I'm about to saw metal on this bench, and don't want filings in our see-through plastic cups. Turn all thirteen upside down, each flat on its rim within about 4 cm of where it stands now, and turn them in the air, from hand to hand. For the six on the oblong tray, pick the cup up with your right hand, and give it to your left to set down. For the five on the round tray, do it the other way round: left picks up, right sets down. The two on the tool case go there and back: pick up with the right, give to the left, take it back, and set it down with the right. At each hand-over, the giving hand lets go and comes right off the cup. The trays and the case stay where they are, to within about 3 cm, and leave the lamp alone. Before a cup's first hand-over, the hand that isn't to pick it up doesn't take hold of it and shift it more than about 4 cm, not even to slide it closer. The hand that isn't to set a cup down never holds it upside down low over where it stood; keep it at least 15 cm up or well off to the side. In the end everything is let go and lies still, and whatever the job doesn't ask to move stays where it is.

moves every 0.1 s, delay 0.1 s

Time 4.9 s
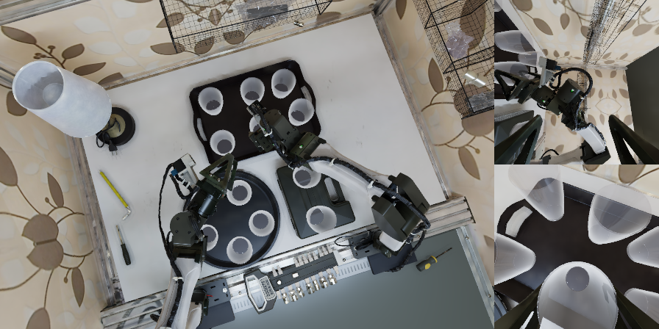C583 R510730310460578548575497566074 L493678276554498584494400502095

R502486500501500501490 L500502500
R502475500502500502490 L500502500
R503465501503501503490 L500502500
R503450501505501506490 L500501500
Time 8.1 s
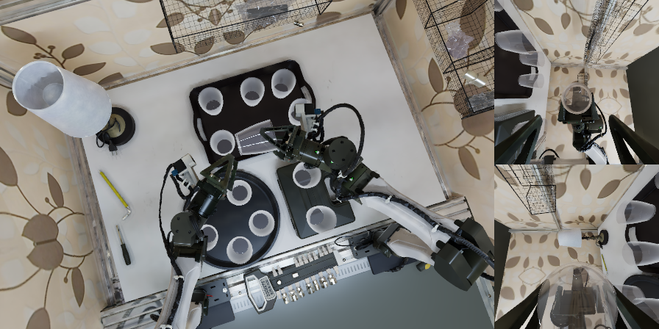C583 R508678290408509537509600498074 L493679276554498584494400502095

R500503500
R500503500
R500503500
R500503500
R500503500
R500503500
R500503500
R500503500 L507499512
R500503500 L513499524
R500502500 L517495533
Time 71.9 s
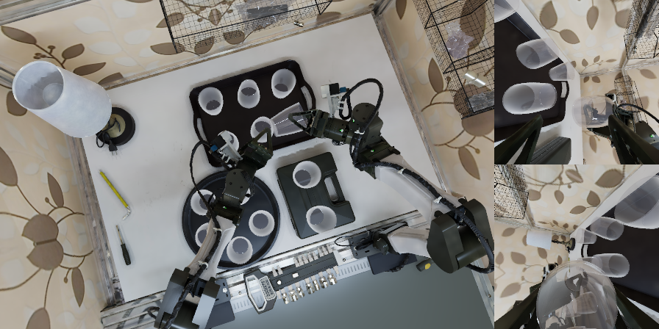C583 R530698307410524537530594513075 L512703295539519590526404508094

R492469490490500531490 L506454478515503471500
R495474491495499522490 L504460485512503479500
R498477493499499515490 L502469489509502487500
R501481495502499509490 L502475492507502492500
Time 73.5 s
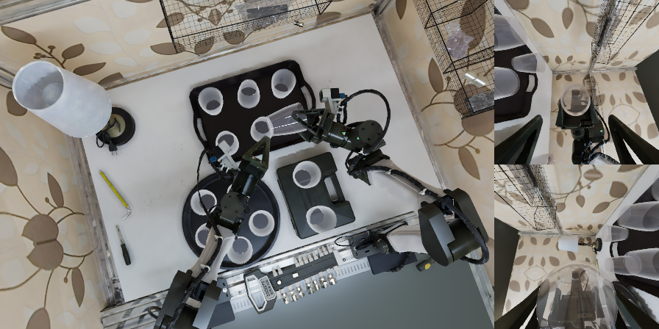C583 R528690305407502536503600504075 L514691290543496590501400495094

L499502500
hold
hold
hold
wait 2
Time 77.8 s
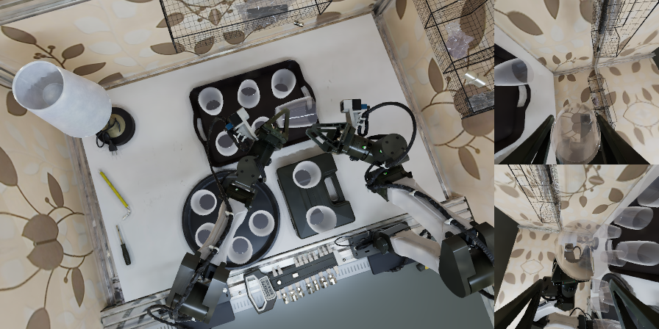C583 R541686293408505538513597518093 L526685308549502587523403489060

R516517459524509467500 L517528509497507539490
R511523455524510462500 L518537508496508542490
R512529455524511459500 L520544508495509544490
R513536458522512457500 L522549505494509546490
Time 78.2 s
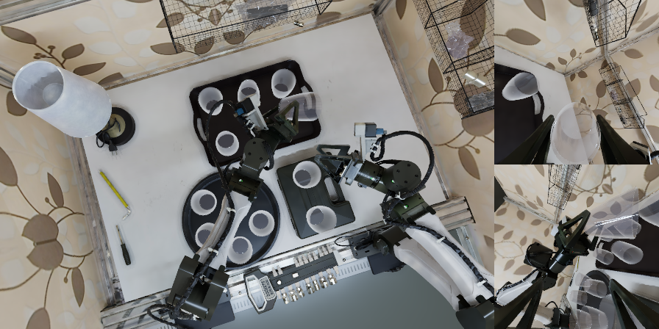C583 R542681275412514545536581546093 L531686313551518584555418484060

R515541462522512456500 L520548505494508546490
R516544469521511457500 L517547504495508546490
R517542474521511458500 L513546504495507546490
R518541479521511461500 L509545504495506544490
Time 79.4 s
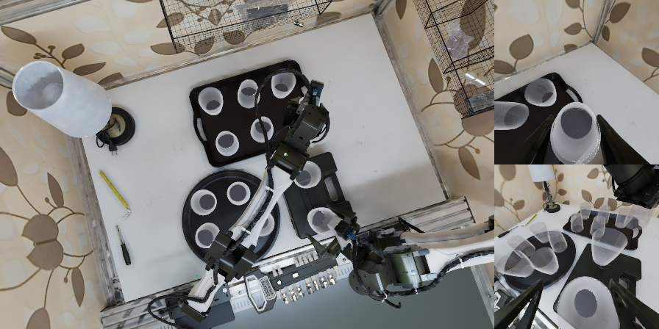C583 R548705239436542564572505569093 L545704319530557576594493468060

R517519510503506492500 L494515497497498506490
R511510508503505495500 L496514497497498505490
R509507508503504497500 L496513498497499504490
R507505507503503497500 L498512498497499503490
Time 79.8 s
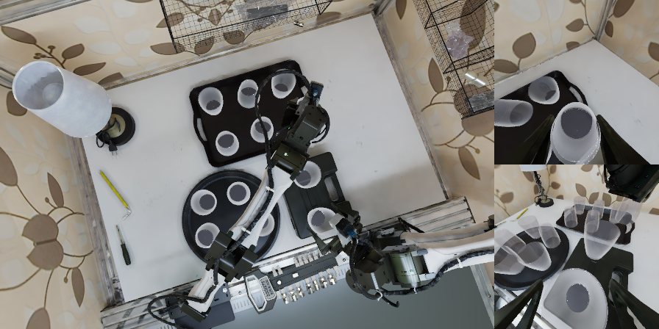C583 R551709241440546566574501567093 L544705319528559576595496468060

R505503505503502498500 L499510498497499502490
R502499503 L500505499
R501499502
L500496500
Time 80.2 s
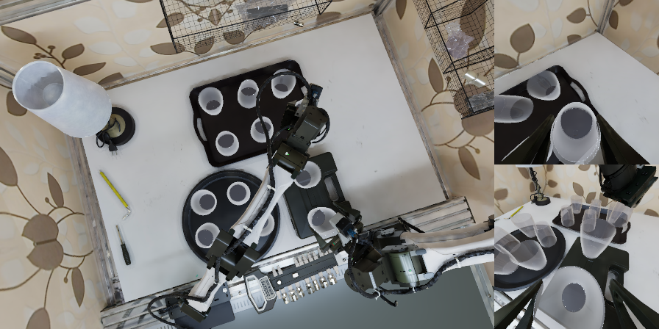C583 R553710242442545568575498566093 L543709318526562574595498469060

L500496501
L500497500
L500497500
L500498500
L500498500
L500498500
L500498500
hold
R500506496 L500507500
R501512493 L501516500499500501490
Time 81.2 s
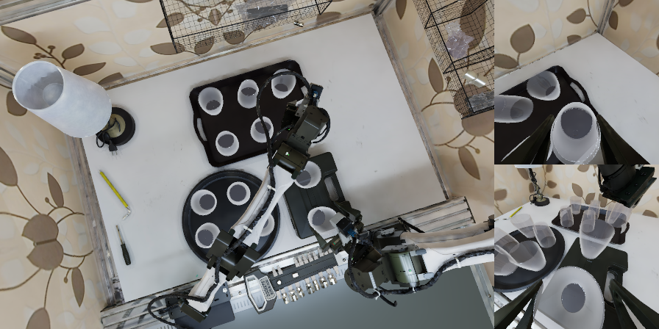C583 R553710242442545568576497565093 L543708318526562574595497469060

R500521492 L501530500497500503490
R499524493 L502542499496500504490
R497523496498501504500 L502553499495500505490
R494518496498501506500 L502558498494500506490
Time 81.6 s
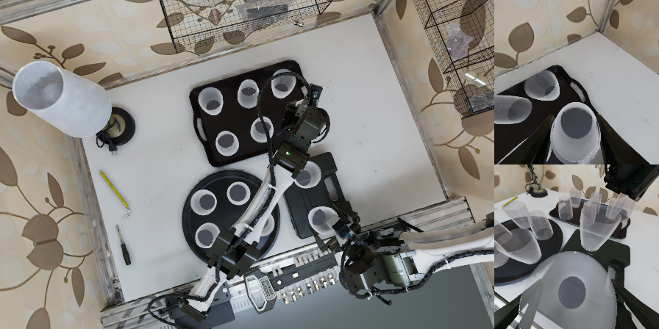C583 R555720241445547569575492566093 L544714319525563574595498470060

R492511496498501507500 L501550497494500506490
R491506495498500507500 L500538498496500505490
R492501496497500507500 L500525499498501503490
R493498496498500507500 L500518499
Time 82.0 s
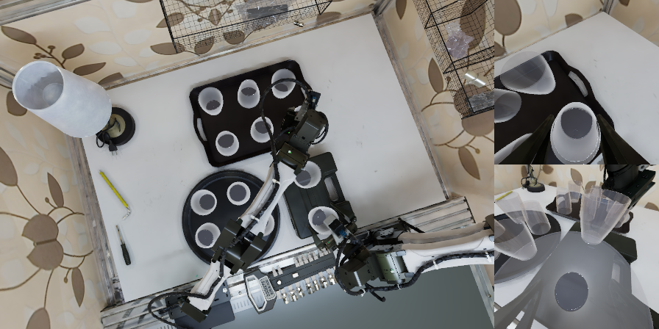C583 R554725240445546569576493565093 L544724318522567571595500470060

R493497496498500506460 L499516499499501502514
R495497496498499505460 L499517498498501502513
R495497497498499504460 L499517497498501503511
R496497497499499503460 L498518497497501503500
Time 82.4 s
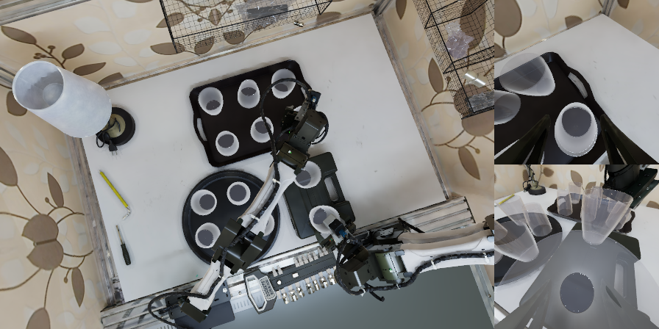C583 R553725240444545569576495565069 L545724319523566572595500470072

R496497497499499503460 L498518497497500503500
R496497497499499503460 L498518496497501503500
R497492498498499503490 L497507495497501503500
R497488498498500504490 L498492494
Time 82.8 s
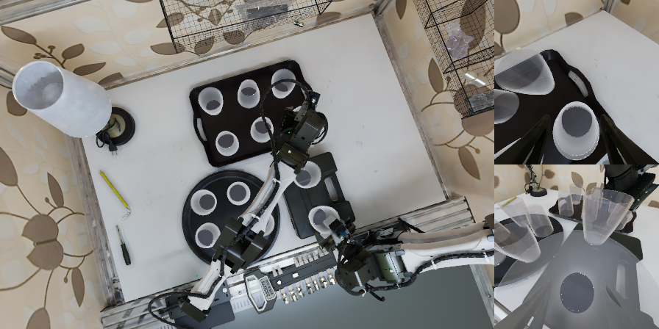C583 R553725240443545569576497565069 L544727318522568570595501469072

R497478498497500507490 L498475493
R497470498497500508490 L497463490
R496457498496500512490 L493448485502503498500
R496452499495500512490 L489432480504507496500
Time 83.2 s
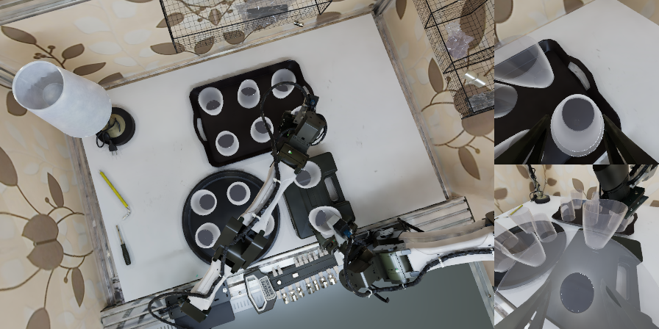C583 R552717239438541567575507565069 L543729315520572567595503469072

R488452503497498508490 L482419473505511494523
R480454507498496502490 L478414470506515492523
R472459513500490497490 L469422464506518492512
R466460514500484496490 L461433460506519492500
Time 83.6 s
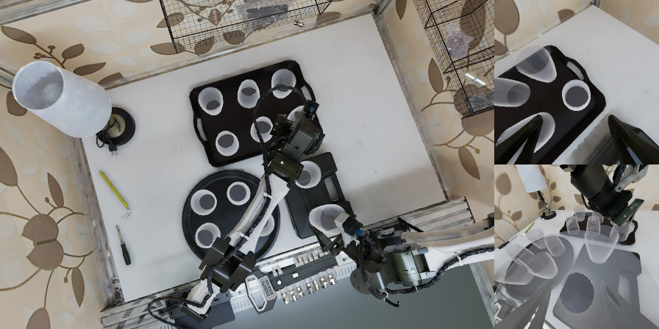C583 R548703242436539566575514564069 L537711305530570565591500458094

R464465514502476496490 L457443453507521493500
R462467513503469496490 L458447448508523492500
R461471511504464497490 L458448441509525492500
R460473510505461498490 L458447436510525491500
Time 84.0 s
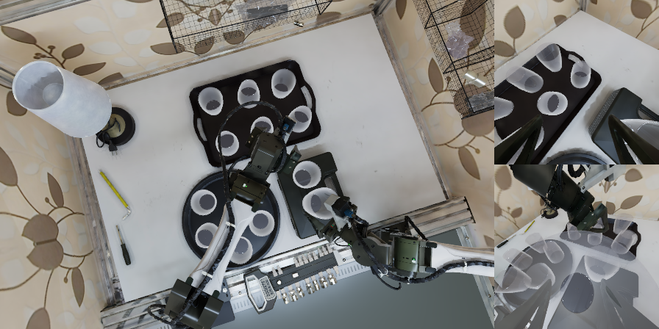C583 R542697253432545558568508573069 L519702289543568559582497443094

R459476506506460499490 L462448430510525491500
R460477504507460501490 L467452424510525492500
R460477500507464504490 L482459427508524493500
R461478499507469505490 L493467433506522493500
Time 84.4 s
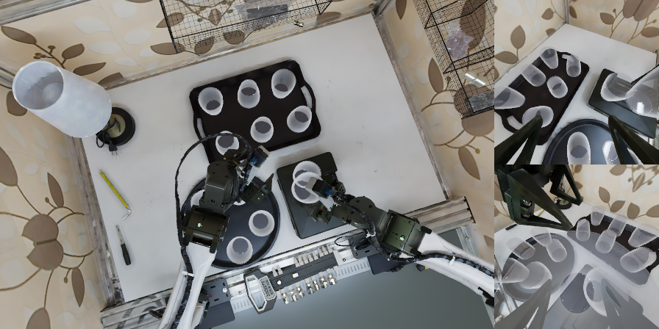C583 R533699260424553538546502589069 L505689269558559556570498429094

R464476496507475507490 L508473445504520494500
R467475496506480507490 L515479453503517494500
R474477497506486508490 L521481464502514494500
R478478497505490507490 L524482470502512494500
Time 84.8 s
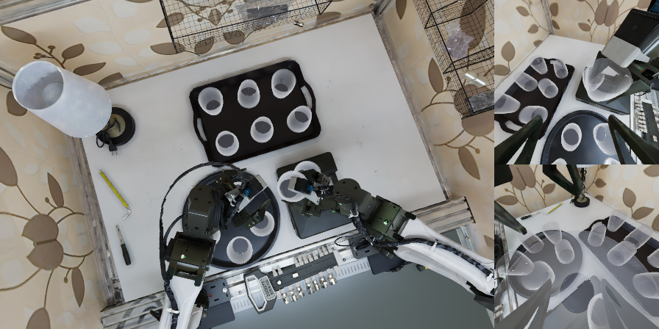C583 R525699259419553525529500596069 L507683258568555549559499419094

R484479496504492507490 L523483478502509494500
R487478495503494507490 L519485483502507494500
R488477495503494508490 L512485488502504495500
R489478495503495508490 L507485491502503495500
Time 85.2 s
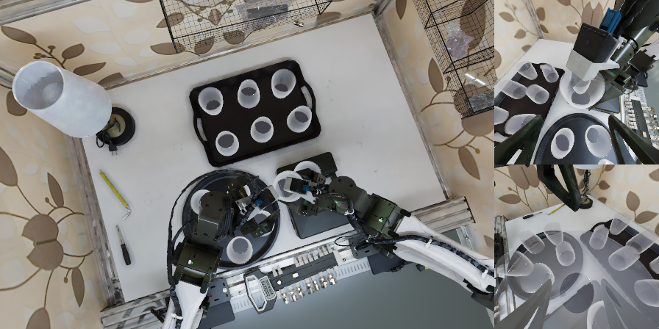C583 R523699259418552524527499596069 L513683254572554544553499415094

R490478497502495507490 L503485492502502495500
R491479497502496507490 L502485493502501496500
R491480497502496506490 L502486492502501496500
R491480497502496506490 L502486492502501496500
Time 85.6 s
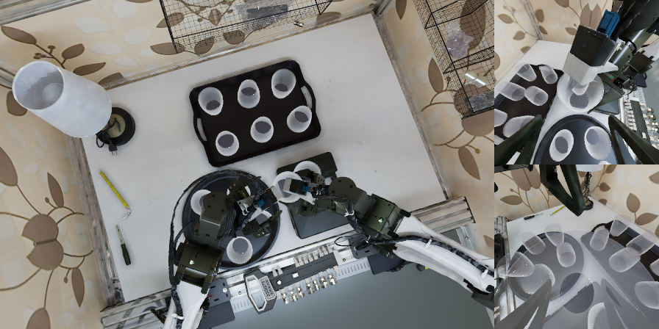C583 R523699259418551524527499596069 L514682254572553544553499415094

R492482497502496506490 L502487493501502496500
R495488498501497505490 L502492495501502497500
R498494498501498502490 L501497497
R499498499
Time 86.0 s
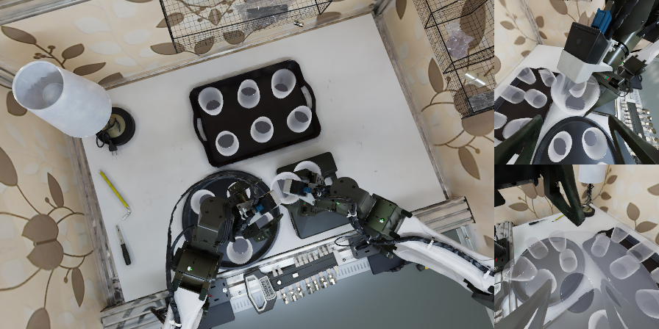C583 R521694258414547521524499597069 L514679252575550544552498414094

hold
hold
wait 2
R498501504 L492503508500504500500
R496503509500499500490 L485505515500510500500
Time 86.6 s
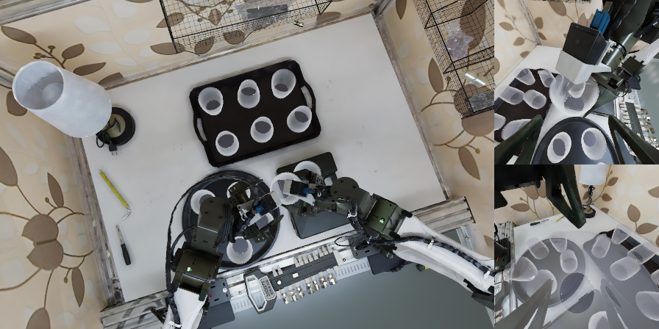C583 R520694258414546521523498597069 L514678252576549543550498414094

R490505515 L480508523500516500500
R486509519 L480507526500521500500
R483510522499500499490 L487505518501523499500
R482508522500499499490 L491502511501524499500
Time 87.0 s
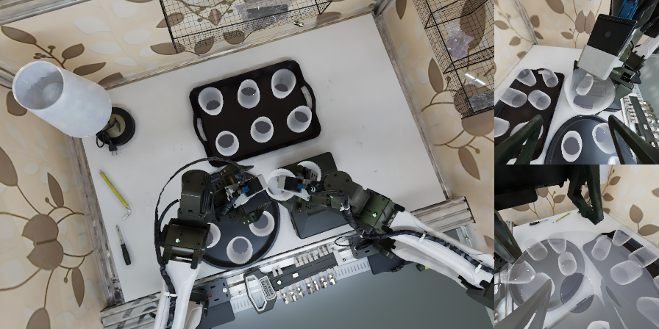C583 R516696262414548519521498598069 L507681263580550533540497408094

R488504516 L497501500501518499500
R494502510 L500500494500513498500
R500502505 L501501490499507498500
R501502504 L500500494499504499500
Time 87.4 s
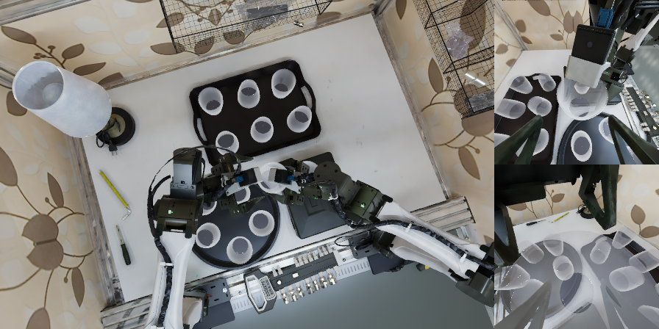C583 R513696265414547519520498598069 L506681264584549523527499404094

R501503504 L499500497498503499500
R501503505 L499500498
R501503504
R501503503 L499502501
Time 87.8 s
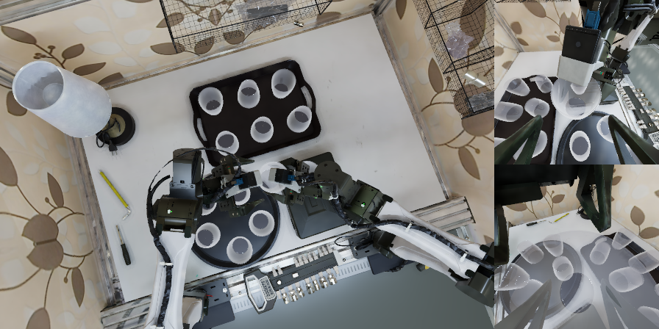C583 R513696265414547519520498598069 L506681263585548520524498403094

R501503501 L499502501
R500502501
hold
hold
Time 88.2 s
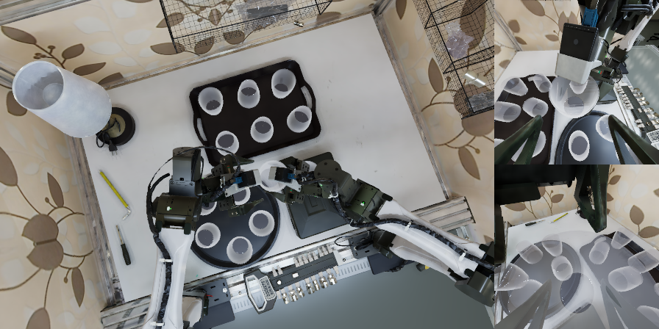C583 R513697266414548519520498598069 L506681263586548519524497403094

hold
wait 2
R501500499500494500490 L503501501
R500500499500488500490 L506501502
R500500498499479500490 L513501504
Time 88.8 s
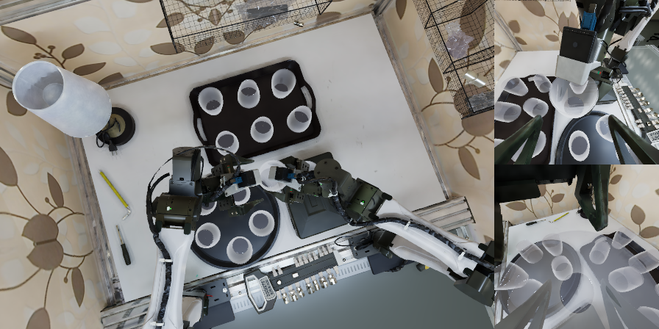C583 R513697267413547516517498598069 L506681263586548520524497403094

R500501493499472499490 L519503505
R501503488498470498490 L525504507
R502505483498470498490 L528506509
R502505480497476498490 L526507509
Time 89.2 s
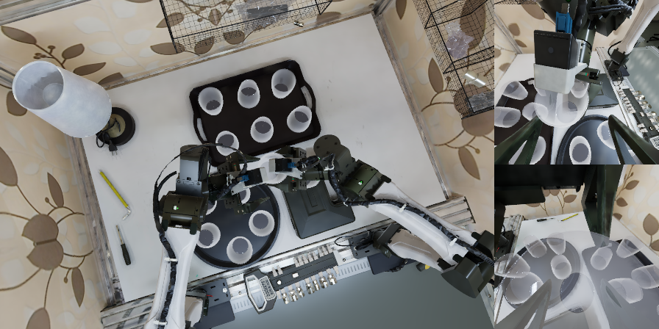C583 R513696270412547498496497600069 L510681265585548521525498403094

R501504478497481499490 L527505506
R500501480497487500490 L523503502
R501501485498492500490 L517502500
R501502489497495499490 L509502501
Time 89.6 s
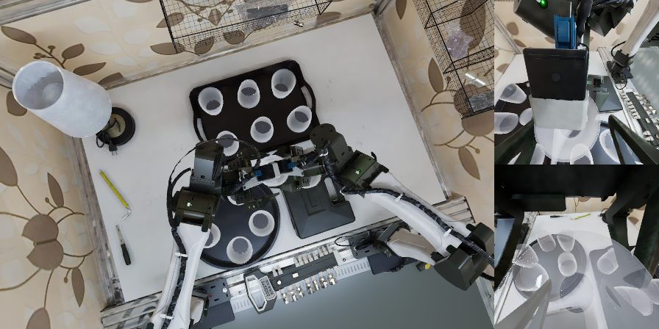C583 R513696267413547487483496598069 L516682266586548520524497403094

R501503490497496498490 L505502501
R501503492497497498490 L504503501
R501503494497498499490 L504503501
R500503495 L504503501
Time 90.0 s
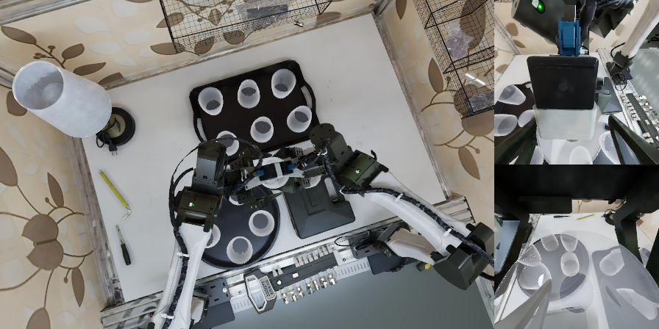C583 R513696266413547483480498598069 L517682267586547520524497403094

R500502497 L503504501
R500502498 L501504501
R500502499 L499504501
R500502500 L499504500
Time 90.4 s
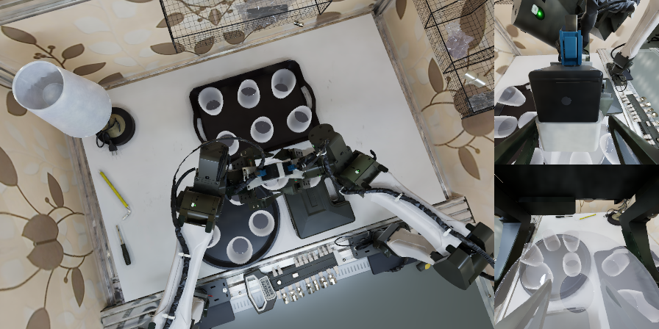C583 R513697265414547482479499598069 L518682267586547520524498403094

L499504499
L500504499
L500502499
hold
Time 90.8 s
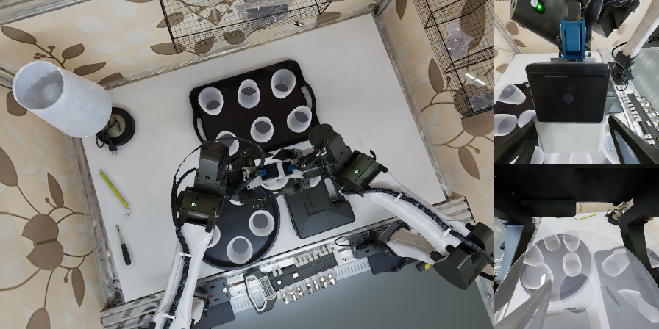C583 R513697265414547482479499598069 L518683267585548520525497403094

hold
L500500500501500500460
L500500500501500500460
L500500499501500500460
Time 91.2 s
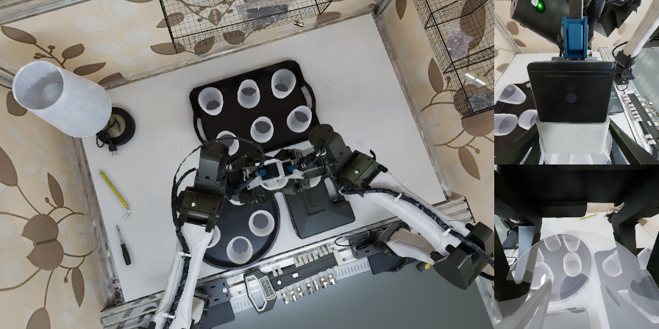C583 R513697265414547482479499598069 L518683267585548521525497403076

L500499499500500500460
L500498499501500500460
L500498499
L500498499
L500498499
L500498499
L500498499
L500498499
L500497499
L500497500
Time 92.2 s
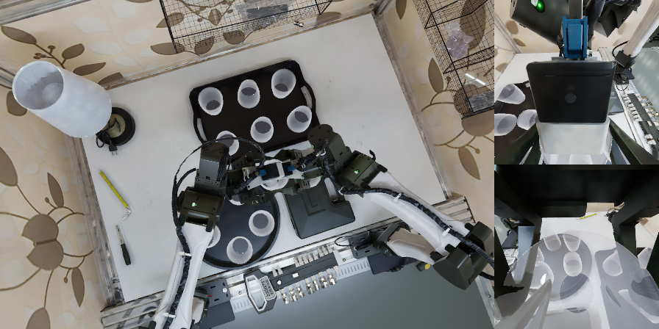C583 R513697264414547482479500598069 L518683267585548521525497403076

L500498500
L500497499
L500497500
L500498500
hold
R501500501500501499526
R501500501500501499526
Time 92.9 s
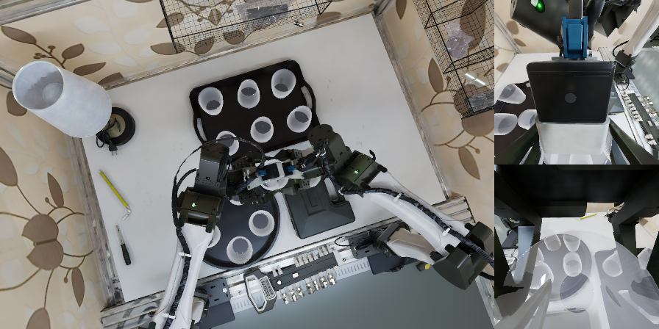C583 R513697264414547482479499598071 L518683267585549521525498403076

R500500501500501499523
R500499500
hold
hold
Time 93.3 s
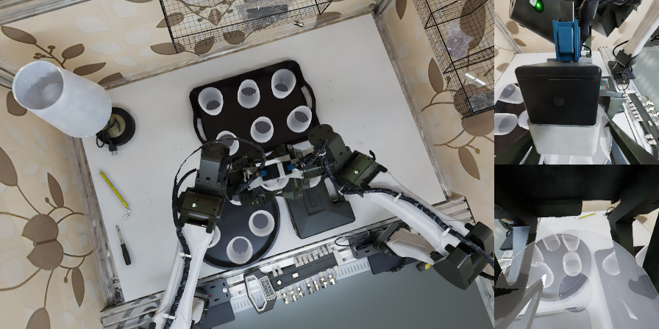C583 R513697265414548483481501598094 L518683267585549521525498403076

R505496500
R510493501
R521487503 L497497500497498496490
R531480505 L495496499495495493490
R535476502497501503500 L496495498492491487490
